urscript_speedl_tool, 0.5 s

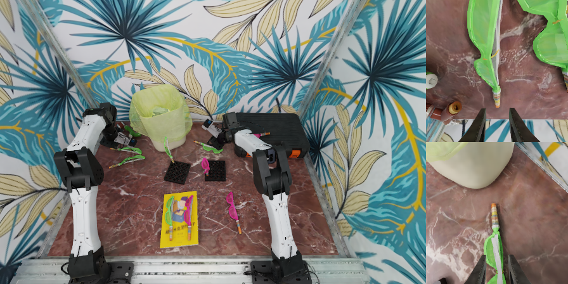R -5 734 581, -61 71 36, 52 2 85, 25. L -477 737 555, -18 98 13, -19 10 -98, 29. Camera 793, 1 79 62, 100 -1 0

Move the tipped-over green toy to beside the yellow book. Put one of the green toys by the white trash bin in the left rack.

speedl(in_tool([0.025, -0.008, 0.082, 0.00, 0.00, 0.00]), a=5) # right
rq_move(183) # right
speedl(in_tool([-0.013, 0.000, 0.046, -0.01, 0.00, -0.04]), a=5) # left
rq_move(171) # left
